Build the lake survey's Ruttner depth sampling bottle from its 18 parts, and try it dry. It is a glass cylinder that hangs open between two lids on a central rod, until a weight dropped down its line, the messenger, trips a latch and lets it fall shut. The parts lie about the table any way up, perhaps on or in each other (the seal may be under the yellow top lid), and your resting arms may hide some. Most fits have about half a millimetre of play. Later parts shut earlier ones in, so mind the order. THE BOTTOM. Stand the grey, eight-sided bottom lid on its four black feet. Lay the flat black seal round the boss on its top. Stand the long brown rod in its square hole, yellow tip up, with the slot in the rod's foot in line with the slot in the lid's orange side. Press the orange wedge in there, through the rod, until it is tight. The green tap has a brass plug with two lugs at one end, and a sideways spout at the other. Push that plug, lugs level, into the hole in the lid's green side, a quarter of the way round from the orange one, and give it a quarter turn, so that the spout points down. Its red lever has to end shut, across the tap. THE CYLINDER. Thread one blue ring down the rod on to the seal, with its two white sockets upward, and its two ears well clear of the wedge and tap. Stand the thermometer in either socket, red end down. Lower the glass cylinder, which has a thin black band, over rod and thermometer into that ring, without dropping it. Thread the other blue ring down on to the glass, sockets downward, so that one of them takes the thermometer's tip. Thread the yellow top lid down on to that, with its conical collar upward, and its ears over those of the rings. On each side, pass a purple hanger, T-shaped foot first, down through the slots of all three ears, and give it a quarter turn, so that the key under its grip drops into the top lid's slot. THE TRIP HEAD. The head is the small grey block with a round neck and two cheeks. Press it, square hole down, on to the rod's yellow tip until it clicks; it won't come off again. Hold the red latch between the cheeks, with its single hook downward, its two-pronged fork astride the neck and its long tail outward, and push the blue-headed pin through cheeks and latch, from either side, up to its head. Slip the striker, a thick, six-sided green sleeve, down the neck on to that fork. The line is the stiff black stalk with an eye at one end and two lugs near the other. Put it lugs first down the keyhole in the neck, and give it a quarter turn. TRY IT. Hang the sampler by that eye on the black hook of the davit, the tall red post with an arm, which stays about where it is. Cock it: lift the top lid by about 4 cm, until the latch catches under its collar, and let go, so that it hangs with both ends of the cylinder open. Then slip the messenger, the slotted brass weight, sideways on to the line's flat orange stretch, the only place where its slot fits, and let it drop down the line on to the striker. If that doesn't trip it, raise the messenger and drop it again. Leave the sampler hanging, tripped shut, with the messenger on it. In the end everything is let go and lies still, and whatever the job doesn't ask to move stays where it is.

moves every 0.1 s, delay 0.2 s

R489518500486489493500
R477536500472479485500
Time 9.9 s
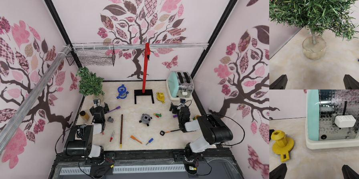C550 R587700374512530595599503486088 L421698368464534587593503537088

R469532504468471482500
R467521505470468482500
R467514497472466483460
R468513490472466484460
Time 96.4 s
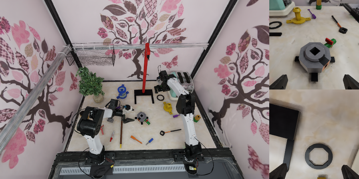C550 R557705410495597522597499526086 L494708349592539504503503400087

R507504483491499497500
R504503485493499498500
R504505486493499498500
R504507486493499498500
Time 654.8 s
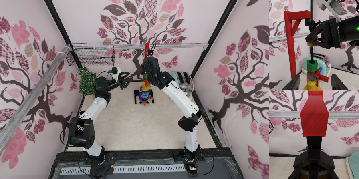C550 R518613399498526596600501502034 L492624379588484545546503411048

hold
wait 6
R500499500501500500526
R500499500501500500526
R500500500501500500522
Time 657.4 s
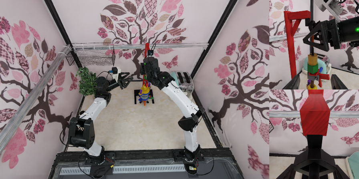C550 R518614399498527596600501502058 L492624379588484545546503411048

R500497500
R500498500
hold
hold
hold
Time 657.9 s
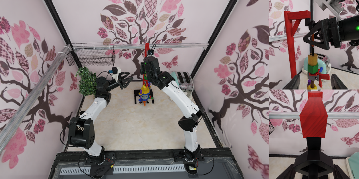C550 R518613399498526597600502502058 L492624379588484545546503411048

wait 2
R499499489501500501500
R499498479501501502500
R500503473500500501500
R497504472500499501500
R496504482
R495504493
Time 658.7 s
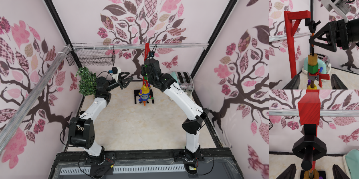C550 R520614393499527596600499501058 L492624379588484545546503411048

R494505500
R494507501
R493507501
R493507501
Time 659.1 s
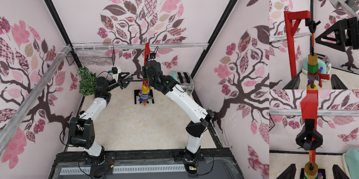C550 R521613390499527596600500501058 L492624379588484545546503411048

R494506501
R495505501
R497504501
R498502501
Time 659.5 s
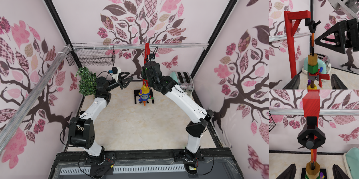C550 R519614390499527596600501501058 L492624379588484545546503411048

R499502501
R499502501
R499502501
R499502501
R499502501
R499502501
R499502501
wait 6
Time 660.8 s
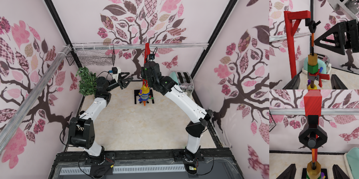C550 R519614390498527596600501501058 L492624379588484545546503411048

hold
hold
hold
hold
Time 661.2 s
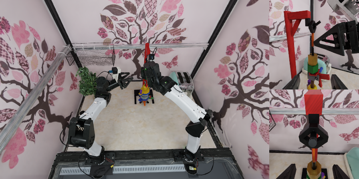C550 R519615390498527596600501501058 L492624379588484545546503411048

hold
hold
hold
hold
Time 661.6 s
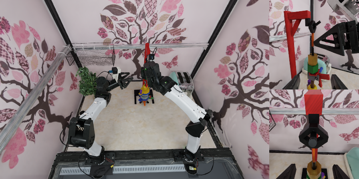C550 R519615390498527596600501501058 L492624379588484545546503411048

hold
hold
hold
hold
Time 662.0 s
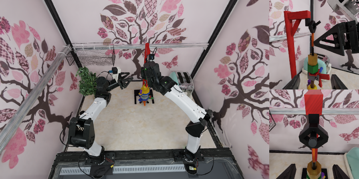C550 R519615390498527596600501501058 L492624379588484545546503411048

done
